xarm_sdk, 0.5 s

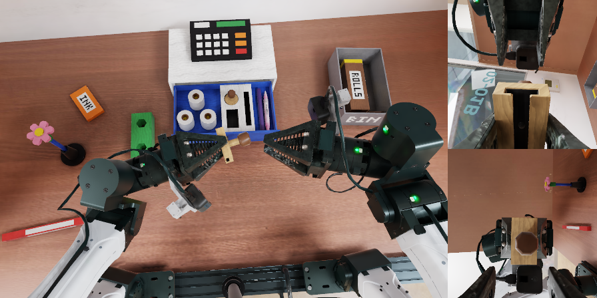R 231 -59 331, 27 95 -13, -2 -13 -99, 37. L 237 25 317, 22 -97 14, -3 -15 -99, 30. Camera 72 30 786, 32 -2 -95, -7 -100 0
right.set_servo_cartesian([230.9, -59.3, 331.0, -97.6, -1.2, -15.8])
right.set_gripper_position(328)
left.set_servo_cartesian([237.1, 25.1, 317.1, -82.0, -3.4, -167.7])
left.set_gripper_position(263)

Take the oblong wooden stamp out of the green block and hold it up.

right.set_gripper_position(330)
left.set_servo_cartesian([234.4, 21.9, 320.1, -81.7, -3.0, -168.1])
left.set_gripper_position(0)
